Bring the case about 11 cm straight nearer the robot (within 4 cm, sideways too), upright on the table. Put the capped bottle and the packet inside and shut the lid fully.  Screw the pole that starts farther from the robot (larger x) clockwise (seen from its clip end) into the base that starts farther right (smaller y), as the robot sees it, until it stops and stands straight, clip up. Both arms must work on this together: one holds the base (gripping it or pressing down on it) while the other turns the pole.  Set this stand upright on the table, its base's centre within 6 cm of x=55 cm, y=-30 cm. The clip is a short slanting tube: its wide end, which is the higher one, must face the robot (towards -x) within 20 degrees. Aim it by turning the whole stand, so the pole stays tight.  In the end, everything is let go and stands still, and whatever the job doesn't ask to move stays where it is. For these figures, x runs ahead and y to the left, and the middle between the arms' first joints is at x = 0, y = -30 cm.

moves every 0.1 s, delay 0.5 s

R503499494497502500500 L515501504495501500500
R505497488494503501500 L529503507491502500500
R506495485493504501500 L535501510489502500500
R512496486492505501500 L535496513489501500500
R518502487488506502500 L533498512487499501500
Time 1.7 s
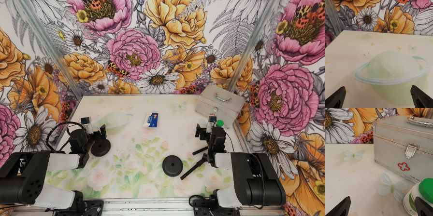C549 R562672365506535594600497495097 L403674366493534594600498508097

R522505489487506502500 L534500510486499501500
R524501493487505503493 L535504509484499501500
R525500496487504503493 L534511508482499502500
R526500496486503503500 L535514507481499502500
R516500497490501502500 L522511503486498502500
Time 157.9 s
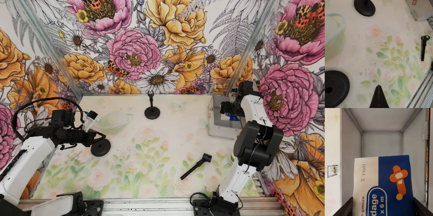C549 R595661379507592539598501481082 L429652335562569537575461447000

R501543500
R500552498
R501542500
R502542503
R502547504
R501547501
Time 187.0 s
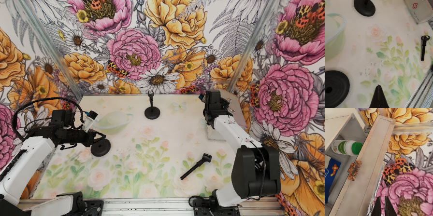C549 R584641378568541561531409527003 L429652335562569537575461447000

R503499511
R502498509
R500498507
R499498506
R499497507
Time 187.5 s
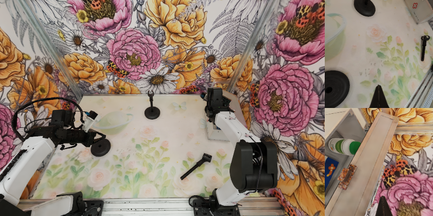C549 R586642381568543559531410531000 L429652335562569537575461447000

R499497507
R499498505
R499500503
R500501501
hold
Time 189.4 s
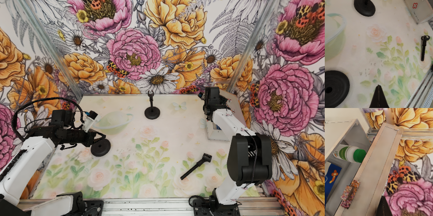C549 R582647385566545561531411532000 L429652335562569537575461447000

R495519497
R495520497
R496517496
R497513496
R497510495
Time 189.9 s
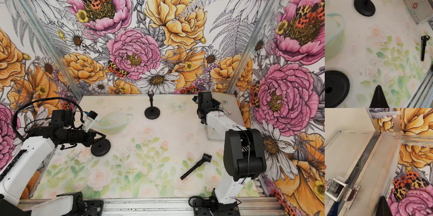C549 R578655387565545561531411533000 L429652335562569537575461447000

R497510495
R487505496
R477500497
R471499499
R471498500
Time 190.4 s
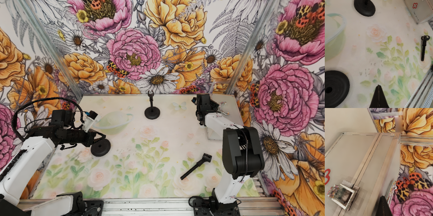C549 R578657387565544562531410532000 L429652335562569537575461447000

R480506499
R488513498
R494519497
R497520497
R501518497
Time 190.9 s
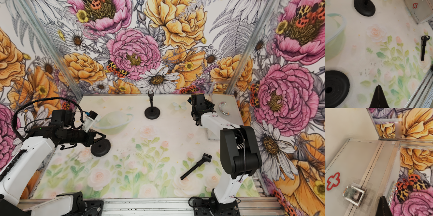C549 R569657388564545563530411533000 L429652335562569537575461447000

R505517496
R507517496
R508516497
R506516498
R506516499
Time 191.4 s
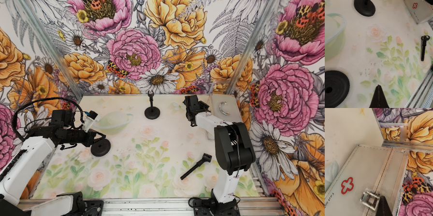C549 R566663388565546561531411534000 L429652335562569537575461447000

R508514498
R510513498
R512513496
R514514496
R512512496
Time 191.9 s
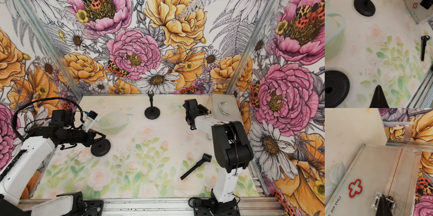C549 R566669387565545561531411533000 L429652335562569537575461447000

R511509496
R509507496
R507506496
R506505496
R506506496
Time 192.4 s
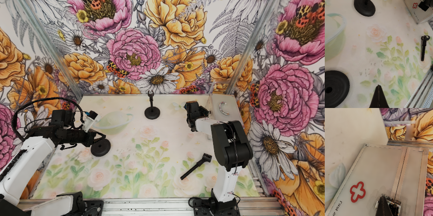C549 R568672388564544563531410531000 L429652335562569537575461447000

R494504496499501500500
R482502497500501501500
R473491488503503508510
R467480480505504514510
R463465475509505520540
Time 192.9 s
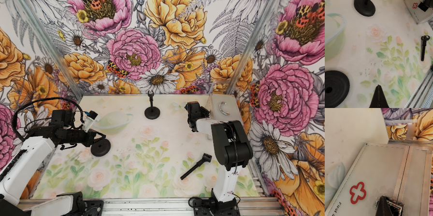C549 R569673388564544563531410531000 L429652335562569537575461447000

R464449472514506523540
R465444471515506525540
R465449469514506526540
R474467477509504519540
R484481485505503513522
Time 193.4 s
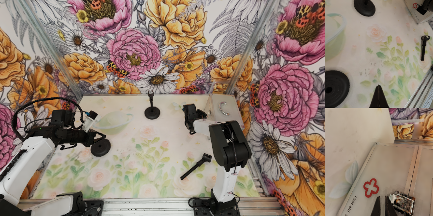C549 R562674382562550560539413532025 L429652335562569537575461447000

R492490492502502507507
R493491496502501505500
R493488498502500504500
R492487500503499504500
R493487500503499503500
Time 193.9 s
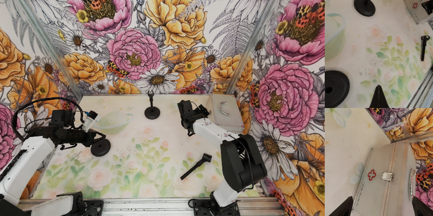C549 R553660374554554564559421516096 L429652335562569537575461447000

R494489500503499502500
R497492500
R499496501
hold
hold
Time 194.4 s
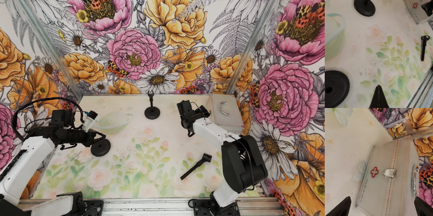C549 R552659373554556563562423515096 L429652335562569537575461447000

hold
L500500500500500499540
L500500500500500499540
L500500500500500500540
L500500500500500500540
L500500500500500500540
L500500500500500500531
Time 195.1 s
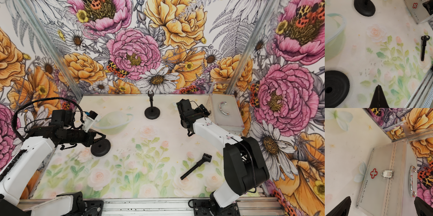C549 R551657373553555565563423514096 L429652335562569537575461447014

L500500500500500500515
L500500500500500500506
hold
hold
hold
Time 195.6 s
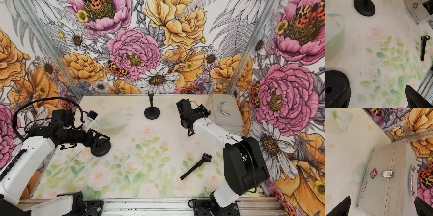C549 R551657373553555565563423514096 L429652335562569537575461447090

hold
hold
hold
hold
hold
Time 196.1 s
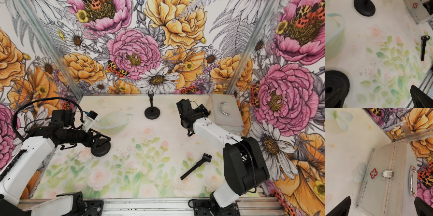C549 R551657373553555565563423514096 L429652335562569537575461447096

hold
hold
hold
hold
hold
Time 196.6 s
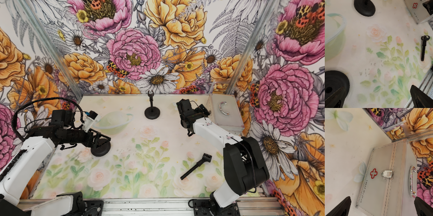C549 R551657373553555565563423514096 L429652335562569537575461447096

hold
hold
hold
hold
hold
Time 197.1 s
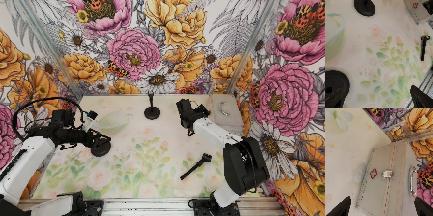C549 R551657373553555565563423514096 L429652335562569537575461447096

done
